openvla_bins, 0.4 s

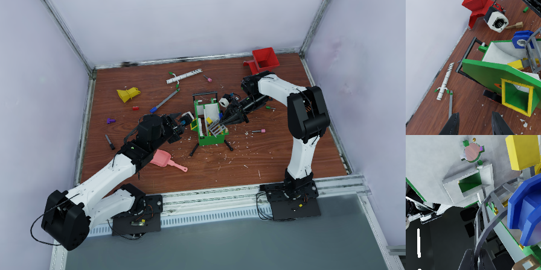R 76 -48 889, -82 56 7, 44 56 71, 4. L -82 -61 871, 50 -52 69, 54 82 22, 30. Camera 936, -2 -46 -89

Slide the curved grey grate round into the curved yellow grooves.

128 120 113 128 128 129 0 128 128 128 128 128 128 88
